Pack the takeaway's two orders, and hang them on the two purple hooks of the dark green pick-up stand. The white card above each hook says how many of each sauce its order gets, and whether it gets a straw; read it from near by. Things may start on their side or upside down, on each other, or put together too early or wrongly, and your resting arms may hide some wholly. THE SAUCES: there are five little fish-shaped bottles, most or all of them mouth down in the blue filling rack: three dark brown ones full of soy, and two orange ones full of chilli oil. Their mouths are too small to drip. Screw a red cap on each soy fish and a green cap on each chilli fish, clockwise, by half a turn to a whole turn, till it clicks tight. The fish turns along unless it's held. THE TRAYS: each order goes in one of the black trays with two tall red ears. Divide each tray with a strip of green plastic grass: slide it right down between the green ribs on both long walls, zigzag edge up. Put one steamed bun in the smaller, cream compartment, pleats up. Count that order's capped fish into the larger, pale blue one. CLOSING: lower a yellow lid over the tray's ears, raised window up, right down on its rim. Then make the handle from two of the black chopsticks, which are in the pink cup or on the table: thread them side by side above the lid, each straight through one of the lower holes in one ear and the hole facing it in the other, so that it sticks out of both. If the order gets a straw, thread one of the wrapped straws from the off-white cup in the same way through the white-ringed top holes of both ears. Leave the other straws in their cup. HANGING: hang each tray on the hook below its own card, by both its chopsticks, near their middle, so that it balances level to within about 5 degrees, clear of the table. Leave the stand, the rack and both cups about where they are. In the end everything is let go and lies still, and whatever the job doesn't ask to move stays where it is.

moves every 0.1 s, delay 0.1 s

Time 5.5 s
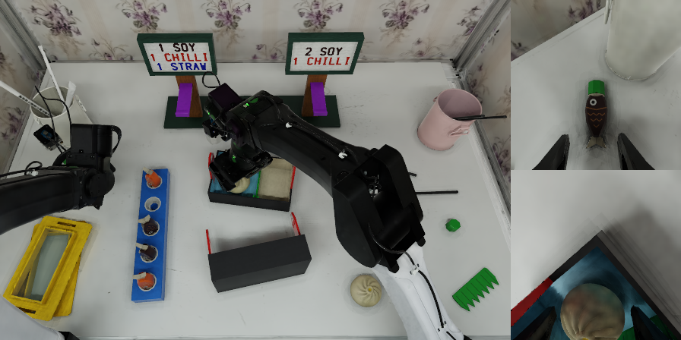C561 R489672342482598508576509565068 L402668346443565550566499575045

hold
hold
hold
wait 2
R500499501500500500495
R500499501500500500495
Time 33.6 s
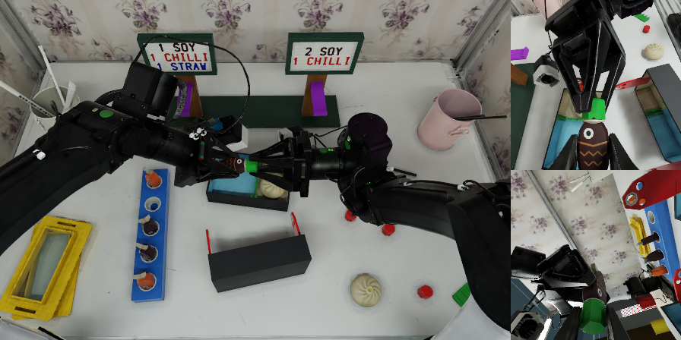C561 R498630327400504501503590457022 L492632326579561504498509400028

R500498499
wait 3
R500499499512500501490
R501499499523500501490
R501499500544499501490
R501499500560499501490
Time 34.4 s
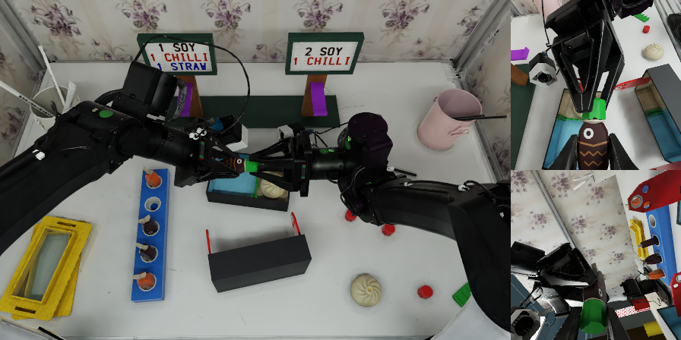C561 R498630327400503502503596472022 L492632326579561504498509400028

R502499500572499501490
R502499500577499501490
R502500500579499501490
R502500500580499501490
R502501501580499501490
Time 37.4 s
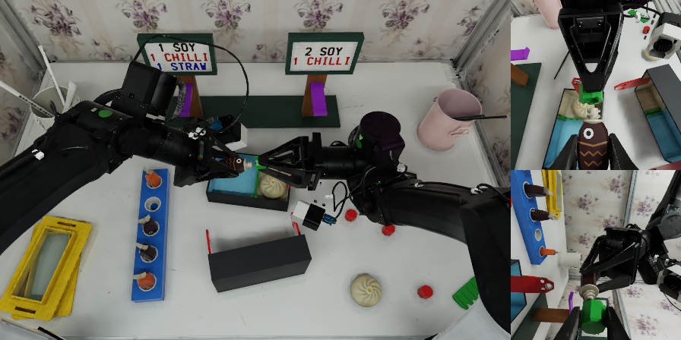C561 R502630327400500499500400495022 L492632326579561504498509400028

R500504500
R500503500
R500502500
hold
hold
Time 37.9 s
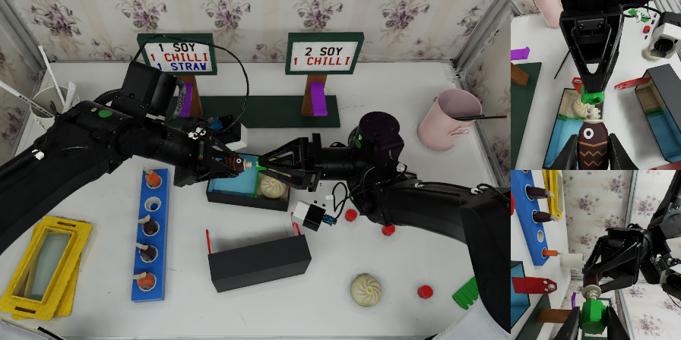C561 R502630326400501499499400496022 L491632326579561504498509400028

hold
R507501501
R515501501
R527500497491504498490
R533498491482507497490
R534494483468512495490
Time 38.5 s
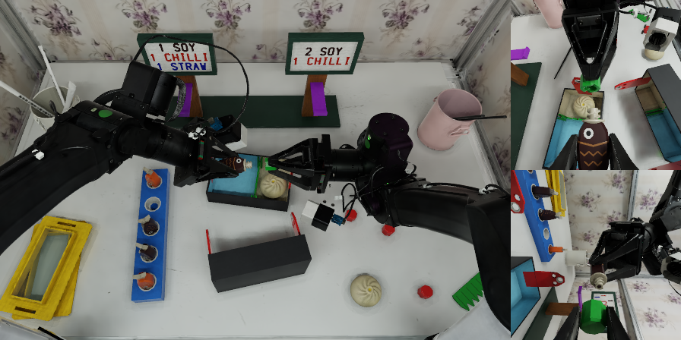C561 R510632326400503504497400505022 L491632326579561504498509400028

R531494479456516493490
R529500478446521491490
R529508479439524490490
R531516479434526489490
R533521478432527489490
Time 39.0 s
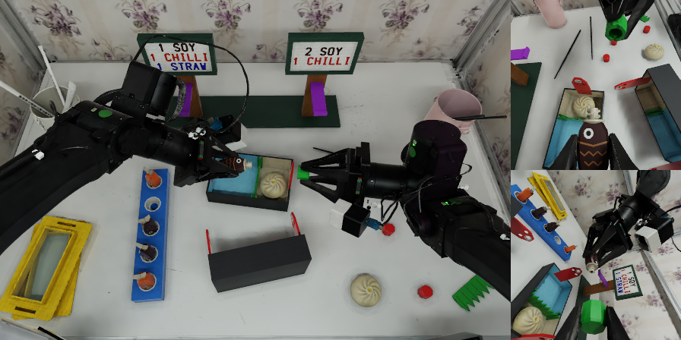C561 R522625317404517522499417556022 L491632326579561504498509400028

R533520477432528488490
R533516475434529488490
R529522474433530486490
R526530473432531484490
R520542475433534480490
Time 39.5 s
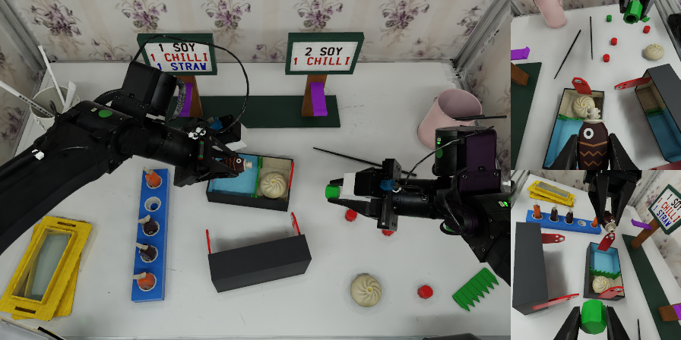C561 R533630310418550529521479595022 L491632326579561504498509400028

R516551478434537476490
R512558480440541471490
R511559484447545465490
R512557489460549460490
R512555494470551457490
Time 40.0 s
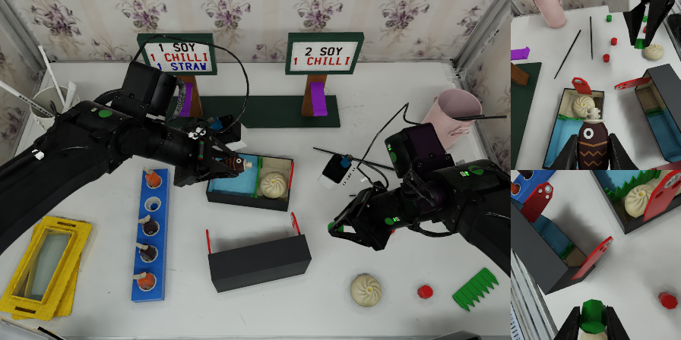C561 R535652302453588504565531570022 L491632326579561504498509400028

R513551499483548459490
R513547503492544461490
R511539508500533472490
R508533510504522482490
R506524510506513490490
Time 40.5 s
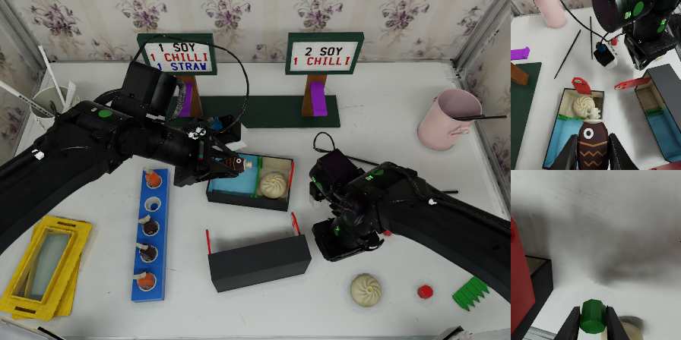C561 R537671299495600497596505528022 L491632326579561504498509400028

R503517508505506495490
R499510506504502497490
R498505505503500498490
R499503503
R500503501501498498490
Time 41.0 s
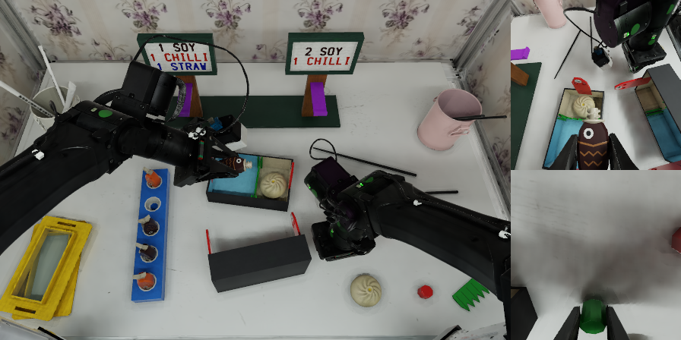C561 R538675301498600501598502521022 L491632326579561504498509400028

R500503500500498498490
R500503500500498498490
R500502499500498498490
hold
hold
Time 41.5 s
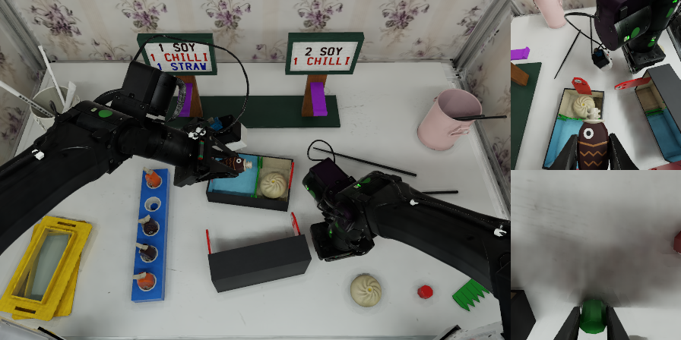C561 R538675301500600501598500522022 L491632326579561504498509400028

hold
hold
R500500500500499500515
R500500501500499500515
R500500501500499500511
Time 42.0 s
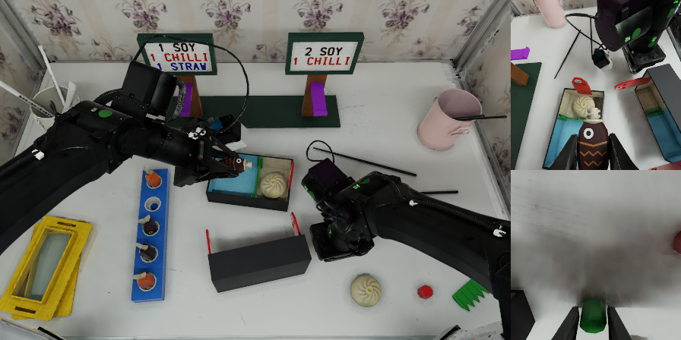C561 R538675301500600501597500522035 L491632326579561504498509400028

hold
hold
hold
R500493500
R500486500
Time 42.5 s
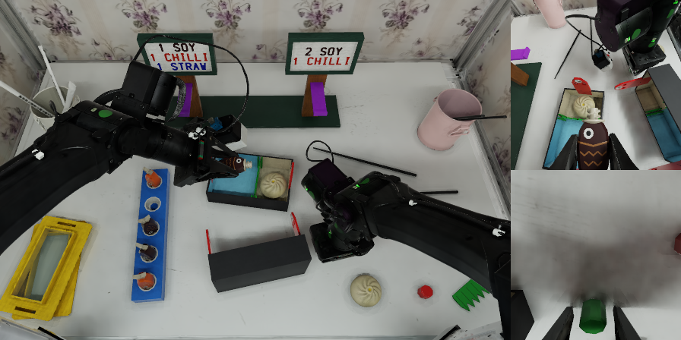C561 R538675301500600501597500523035 L491632326579561504498509400028

R504474509501499500500
R509463517501498501500
R522467536501494501500
R536476550501491500500
R536489545499489499500
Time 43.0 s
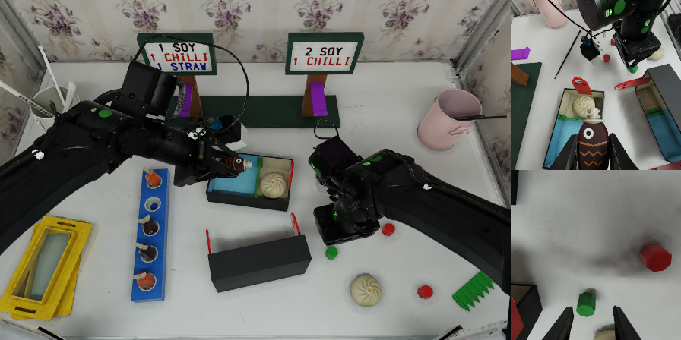C561 R543665312498600504597500525035 L491632326579561504498509400028

R529500534498487498500
R516501515497489498500
R506499505498492500500
R502497501499496500500
R501497500
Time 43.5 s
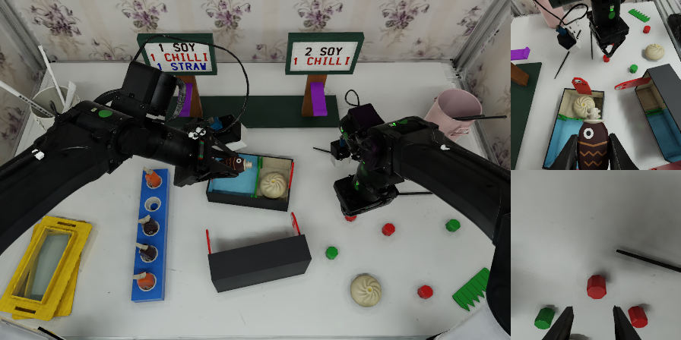C561 R550666321500600502594499535035 L491632326579561504498509400028

R501497500
R501497500
R500497501
R500498500
hold
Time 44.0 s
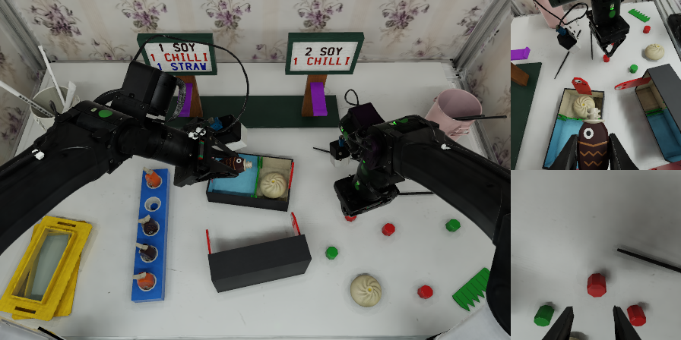C561 R550666321500600502593499536035 L491632326579561504498509400028

hold
hold
R501506500500497501500
R501513500500494501500
R502518500500494501500
R502522499500495500500
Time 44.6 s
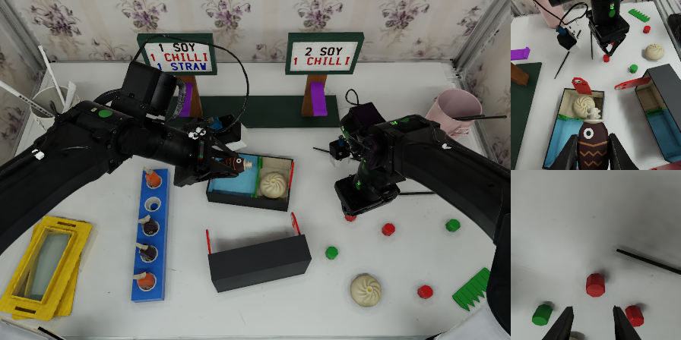C561 R551667320500600502592499539035 L491632326579561504498509400028

R501521500500496500500
R500518501
R500515501
R500512501
R500513500
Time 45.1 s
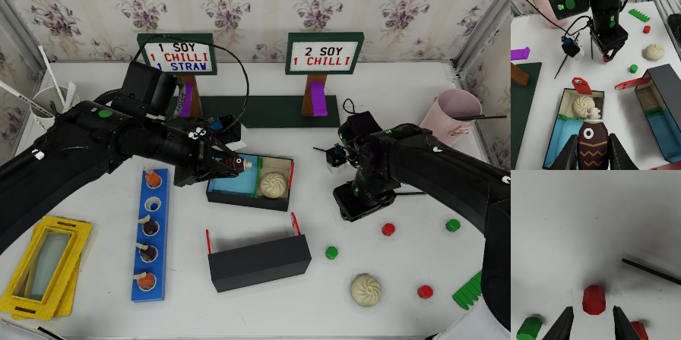C561 R551672321500600502591499542035 L491632326579561504498509400028

R500514499
R501514498
R501511498
R501508499
R501506498
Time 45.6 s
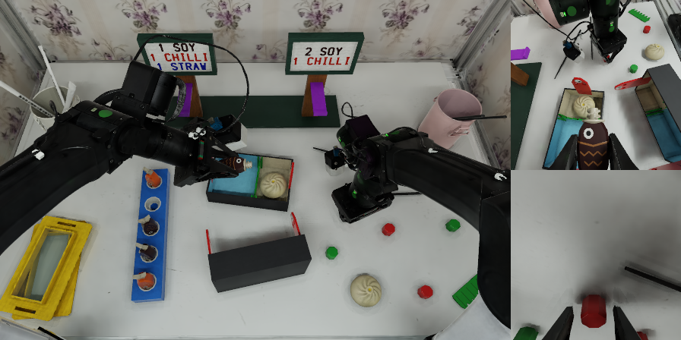C561 R551674321500600502591499542035 L491632326579561504498509400028

R501506497
R501505497
R501503499
hold
hold
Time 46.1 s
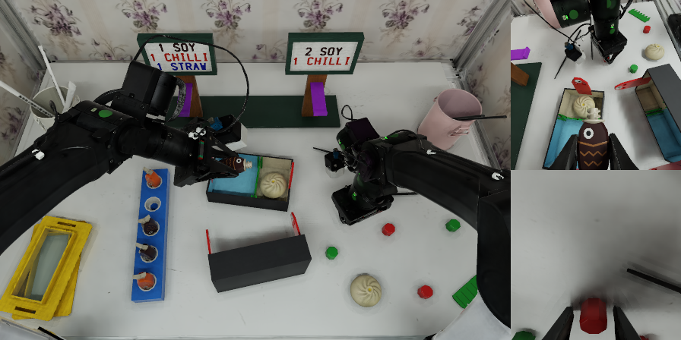C561 R551676320500600502591499542035 L491632326579561504498509400028

hold
hold
R500500499500499500495
R500500499500499500495
R499500500500500500490
R499499500500500500490
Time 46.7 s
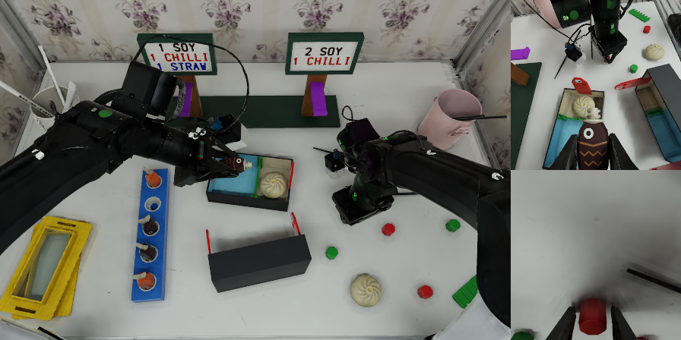C561 R551676320500600502590499543028 L491632326579561504498509400028

R499499501500500501490
R499499501500500501490
R499499501500500500490
R499499501500500500495
R499499501500500500495
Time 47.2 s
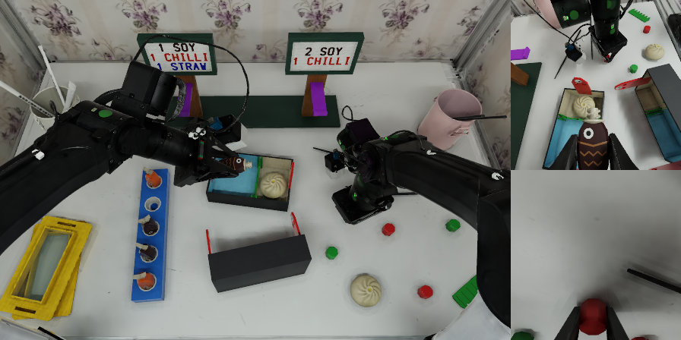C561 R551676320500600502590499543021 L491632326579561504498509400028

R498489501501501502495 L496492494494501501500
R497480501502502503505 L492485488488500501500
R482461502510514519500 L489473478480501501500
R469444502518525534500 L486467467472502500500
R455433501520532551500 L494475470474501500500
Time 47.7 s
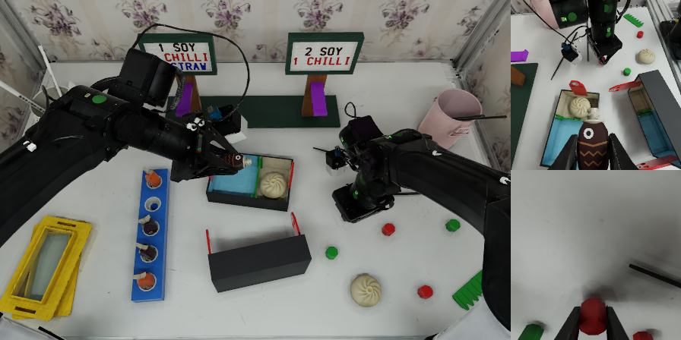C561 R548669320489599508593508535021 L491623324578562497497499400028

R445433502518533563500 L503488473479501501500
R437435505511525570500 L506500478484501501500
R434433506507516573500 L505502485489500501500
R433424508503504572500 L503500490493500500500
R434417507503494571500 L501497493495500499500
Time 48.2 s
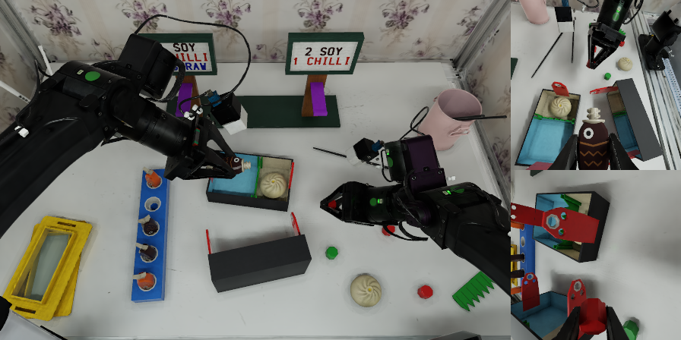C561 R529651317431564534570571508021 L491621319577562488497485401028

R436411505501482564500 L501497494496500499500
R439410499501472557500 L501497494496500499500
R443418494503469544500 L501497494496500499500
R447425489505469533500 L501497495497500499500
R459437489509477522500 L500498497
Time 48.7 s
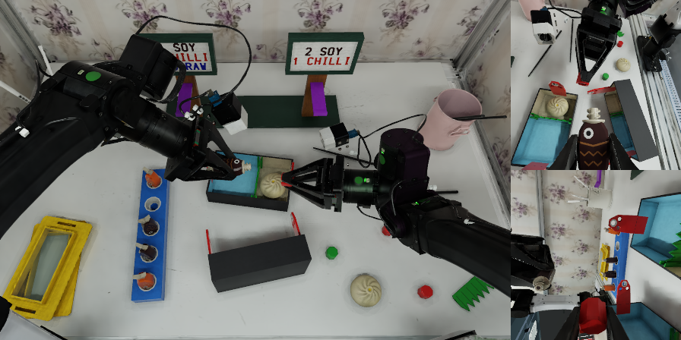C561 R507629321401510511511599508021 L491621318578562487498481402028

R472452491510487514500 L500498498
R486468492509494508500
R492480495506497505500
R496485498505498504500
R496486499506499503500
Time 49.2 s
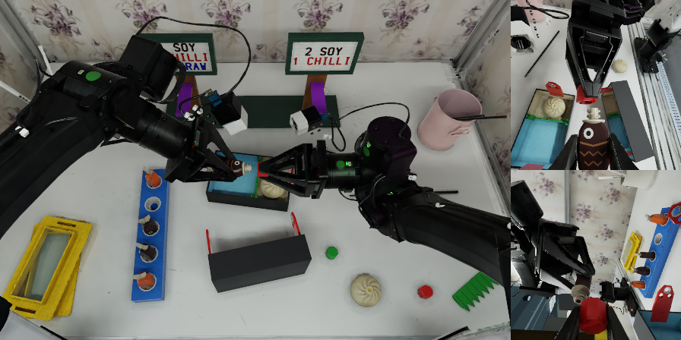C561 R502622319400503503503599512021 L491620318578561486498480402028

R496487499506499503500
R496487499506499503500
R497489499505499503500
R498492499504500502500
R499496500
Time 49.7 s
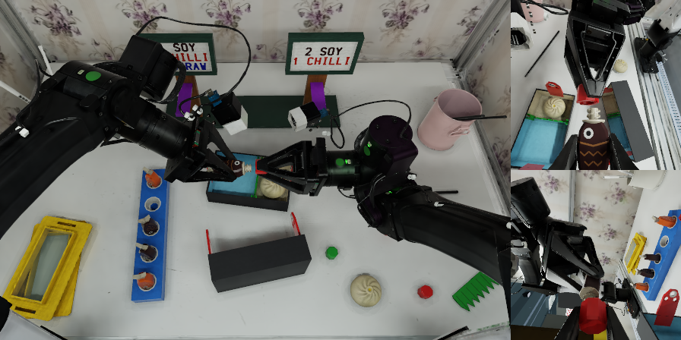C561 R501620319400500502501599516021 L491620318578561486498480402028

hold
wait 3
R500500499
R500500497
R499500496
R499500496
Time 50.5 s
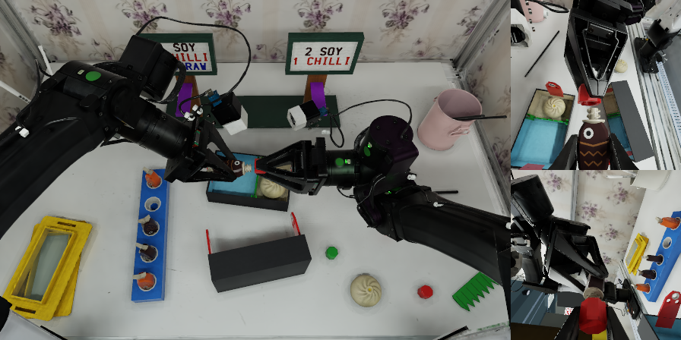C561 R501619319400500502500599517021 L491620318578561486498480402028

R500500497
R501500498
R502500498
R502500498
R502500498
R501502499
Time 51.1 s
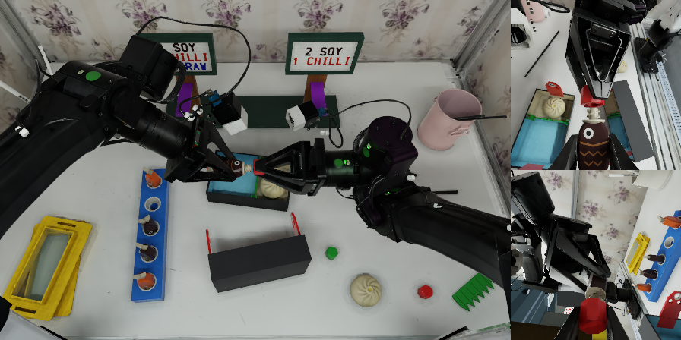C561 R501618318400500502500598518021 L491620318578561486498480402028

R501503499
R501503500
R500502500
hold
hold
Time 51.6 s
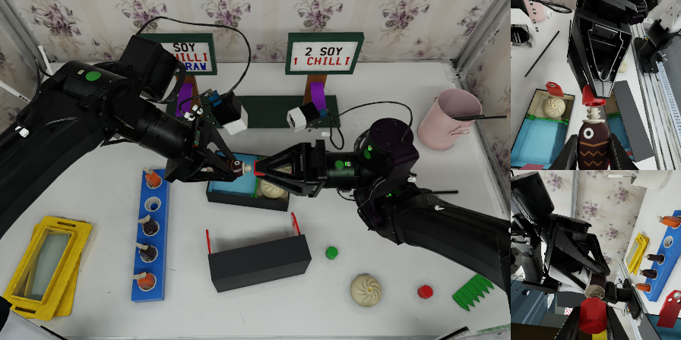C561 R501619318400500502500599517021 L491620318578561486498480402028

hold
L501500500
R498500500 L503500500
R496500500 L504500500
R493500500505500500500 L505500500
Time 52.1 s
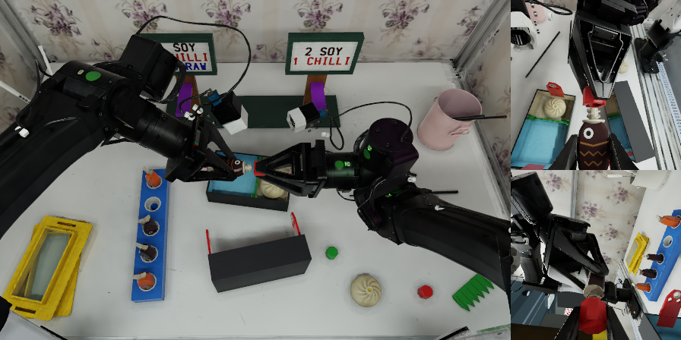C561 R501619318400500502501599517021 L492620318578561486498481402028

R492500501509500500500 L505500500
R493500502526500500500 L504501500
R493500501541500500500 L504501500
R493499501557500500500 L504500499
R493499500568499500500 L505500499
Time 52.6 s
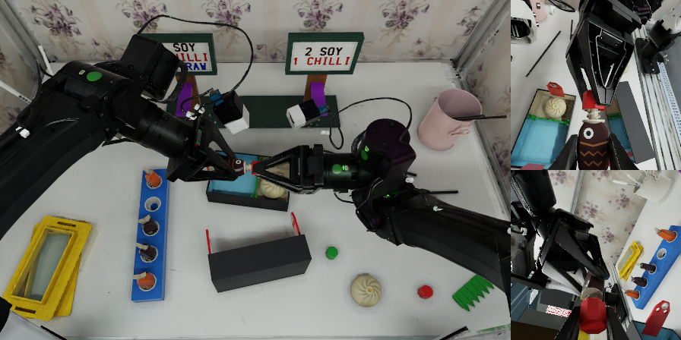C561 R500620318400500505503589545021 L492620318578562487499481402028

R493498500575498500500 L505500499
R493498499578498500500 L505500499
R494499500579498500500 L504500499
R494499500579498500500 L504499499
R494499500580497500500 L504499499
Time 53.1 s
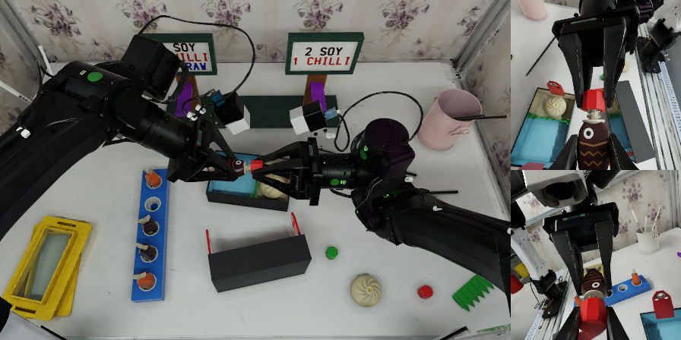C561 R500620318400499505505521598021 L492621318577563487499481402028

R494498501581497500500 L504499500
R494498501581497500500 L504499500
R494498500580497500500 L503499500
R494497500580497500500 L503499500
R494497500580497500500 L503499500
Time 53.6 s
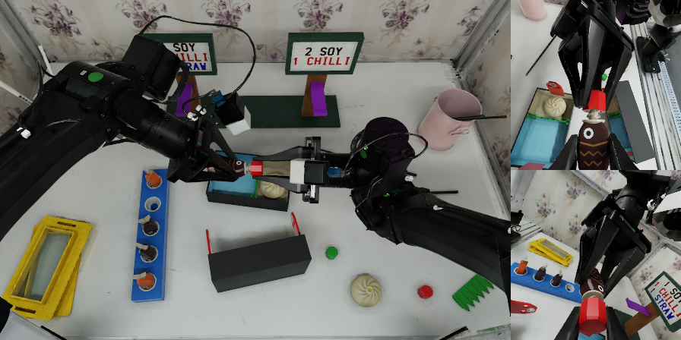C561 R500620319400499504503432573021 L493620318577562487498481402028

R494497500580497500500
R494498499579497500500
R494498499570497500500
R493498499561497500500
R493498498526497500500
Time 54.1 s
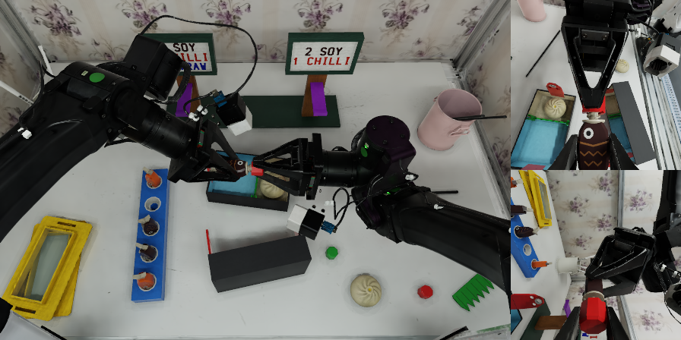C561 R500620320400499502500400492021 L493620318577562487499481402028

R493499498495497500500
R493500498464496500500
R493500498443496500500
R493500498429496500500
R493500498422496501500
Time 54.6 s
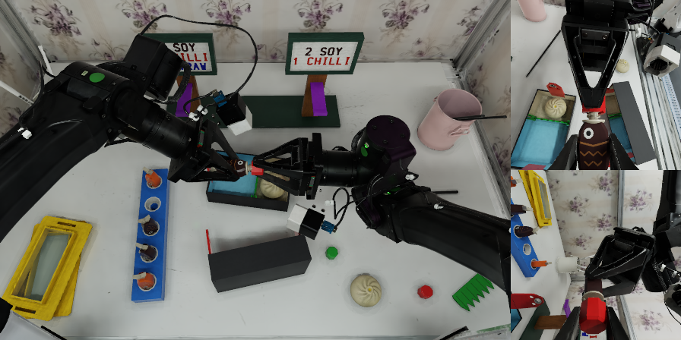C561 R500620320400499503502403523021 L493620318577562487499481402028

R493501497419496501500
R493500497418496501500
R493500497418496501500
R493500496418496501500
R493500496418497501500
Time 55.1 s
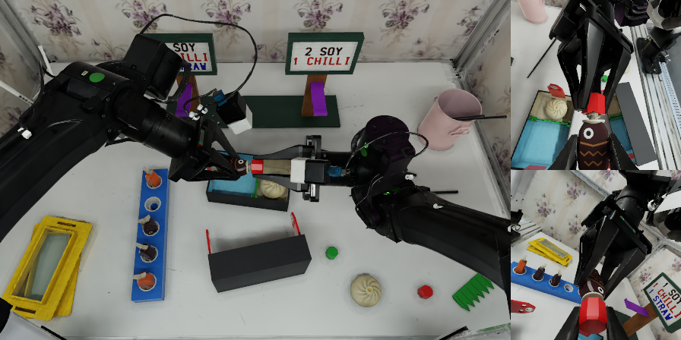C561 R500620319400499504504463593021 L493620318578562487498482402028

R493500496417497501500
R493500496417497501500
R493500496417497501500 L499501498
R494500496417497501500 L499501498
R494500497417498500500 L499502499
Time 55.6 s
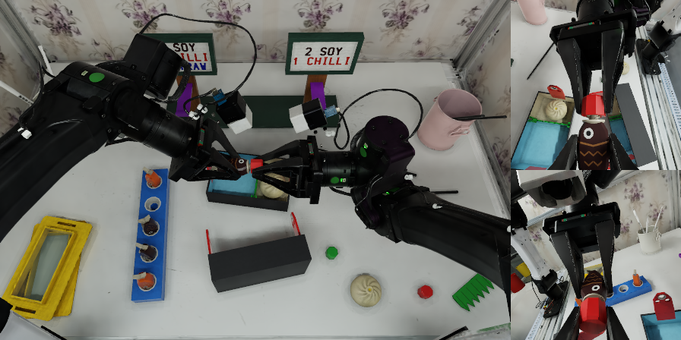C561 R500619318400499504503556583021 L493620318578561487498482402028

R494500497418498500500 L499502499
R494500498418499500500 L499502499
R495500498419499500500
R495500499421499499500
R495500499435499499500
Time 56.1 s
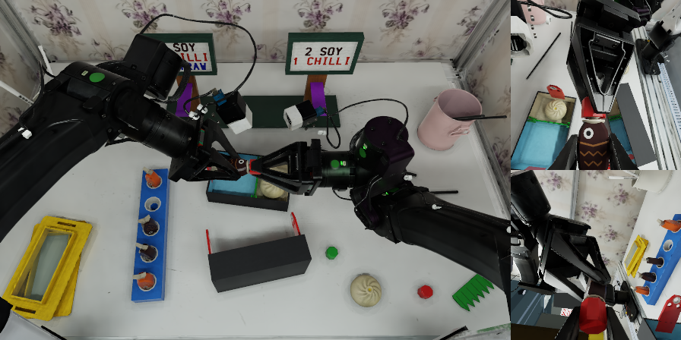C561 R499619318400501503501600502021 L493620318578561487498481402028

R495501499449499499500
R496500500467500500500
R496500500480500500500
R496500500488500500500
R496500500493500500500
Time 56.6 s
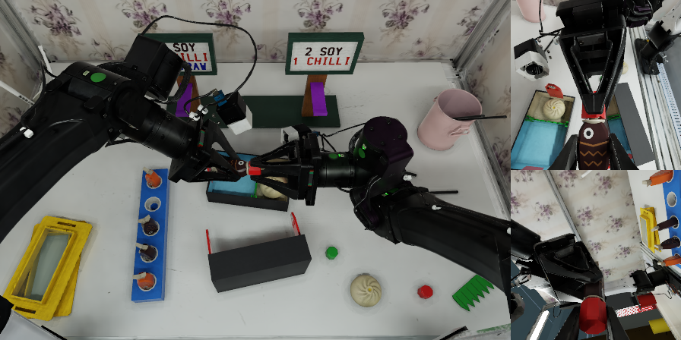C561 R499619318400502502501592461021 L493620318578561486498480402028

R496500500496500500500
R496500500
R497500500
R497500500
R497500500
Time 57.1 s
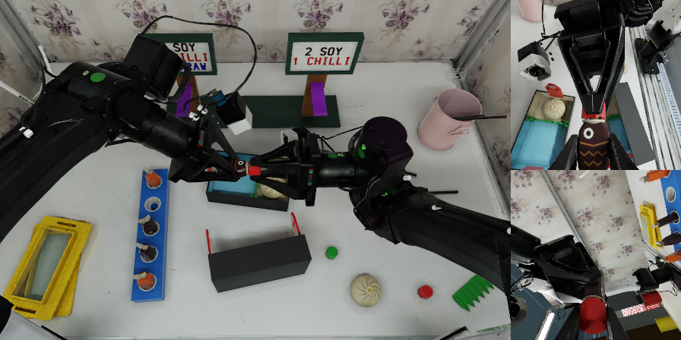C561 R499619318400502502500591458021 L493620318578562486498480402028

R497500500
R498500500
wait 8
L501499500
R500500500500500500500 L501498499
L501498499
L501498499
L501498499
L501498499
L501498499
L501498500
L501498500
L501498500
L501498500
hold
hold
hold
hold
R500500500500500500521
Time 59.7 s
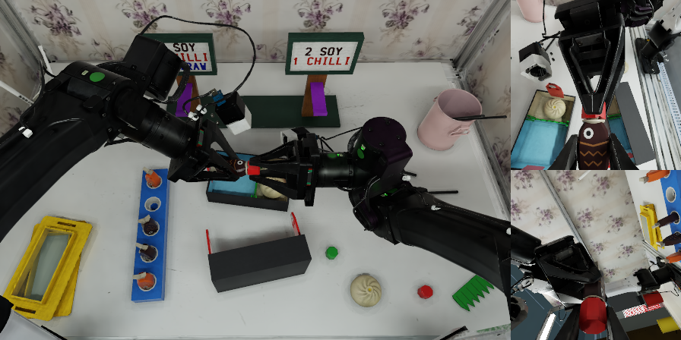C561 R498619318400502503500591458021 L492620318578562486498480402028

R500500500500500500521
R501500500500500500513
R505500504 L489506506499497503500
R506500505 L488508506498496504500
R505500504 L489508505498496504500
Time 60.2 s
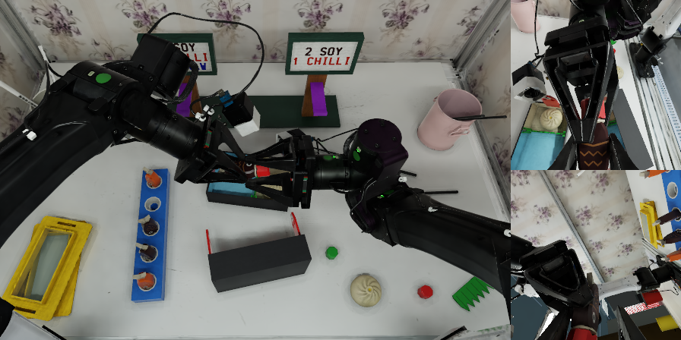C561 R497619317400502501501591458041 L496618316579559484494482402028

R504500503510501500500 L492508503498498504500
R503500502520501500500 L494508502499498503500
R502501500541500500500 L495507501499499503500
R501501499557500500500 L497506500
R501502499569500500500 L498506499
